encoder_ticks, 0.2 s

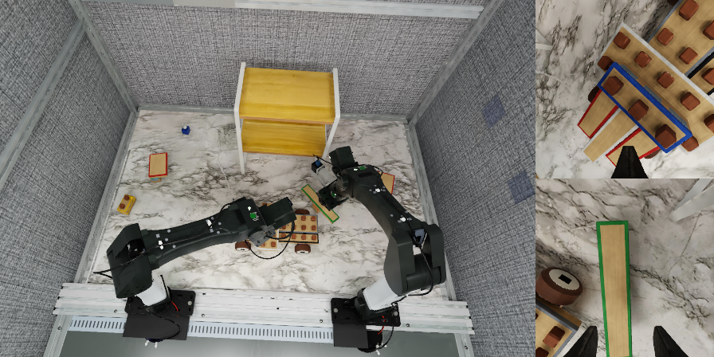R joints 16 94 68 -50 -5 -22, 330 -194 97, 21 14 -97, 62 -78 2, 46. L joints -62 96 79 -62 -21 -8, 215 31 142, 41 2 -91, -71 -62 -33, 0. Camera -91 0 981, 48 0 -88, 4 -100 2
2231,3123,2825,1484,1992,1797,46,1345,3145,2945,1344,1804,1952,0

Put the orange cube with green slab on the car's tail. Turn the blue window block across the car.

2239,3138,2818,1497,1980,1790,46,1253,3110,2875,1442,1575,1564,1
